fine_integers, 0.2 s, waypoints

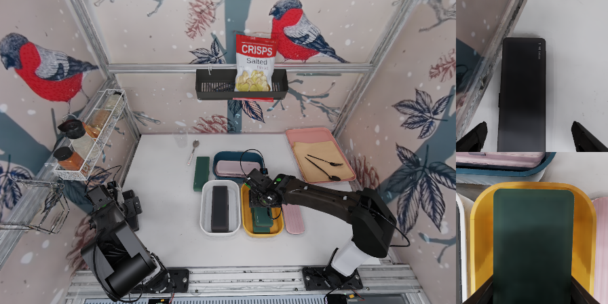R 267 -75 101, 37 0 -93, -2 -100 -1, 69. L 246 483 77, 49 19 -85, 37 -93 0, 89. Camera -128 74 882, 64 -1 -77, -2 -100 1
26690,-7522,10116,-30832,290,-5925,6851,24612,48251,7718,-28759,-5433,-8139,8922

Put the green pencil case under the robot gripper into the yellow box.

26690,-7522,10116,-30832,290,-5925,2803,25006,49428,6813,-28756,-5428,-8032,8934
